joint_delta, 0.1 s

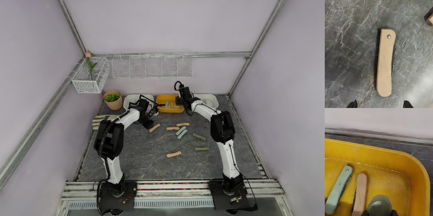R joints 24 133 110 -18 10 12, 587 -80 119, 75 14 -65, 14 -99 -4, 22. L joints -18 107 77 -41 11 27, 385 148 76, 22 -28 -93, -73 -68 3, 45. Camera -124 70 875, 64 -1 -77, -2 -100 1

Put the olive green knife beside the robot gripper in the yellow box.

R518528544557520494478 L501480500509520522501
